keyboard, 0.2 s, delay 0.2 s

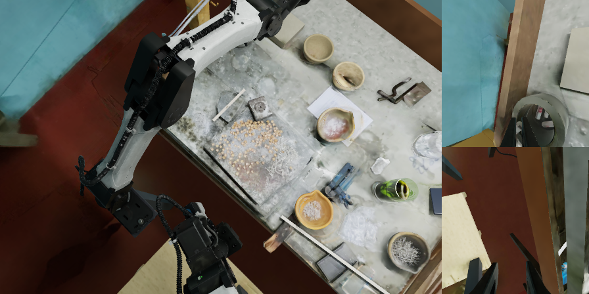R 15 747 -48, 17 92 34, 77 -34 53, 31. L 79 639 511, -15 70 70, 73 56 -41, 7. Camera 740, 2 97 22, 100 -2 0

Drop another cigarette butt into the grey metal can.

L> a1 x6
